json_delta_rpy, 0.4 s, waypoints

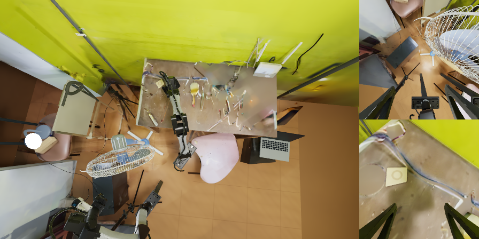R 437 -611 79, 50 -38 -78, -42 -89 17, 91. L 269 279 309, 44 1 -90, 3 -100 0, 93. Camera 73 -265 1254, 11 -14 -98, -80 -60 0

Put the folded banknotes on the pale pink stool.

{"right": {"position": {"x": 95.8, "y": 20.9, "z": 7.6}, "rotation": {"roll": 8.8, "pitch": -2.7, "yaw": 1.3}, "grip": 0.98}, "left": {"position": {"x": -0.1, "y": -0.1, "z": 0.2}}}
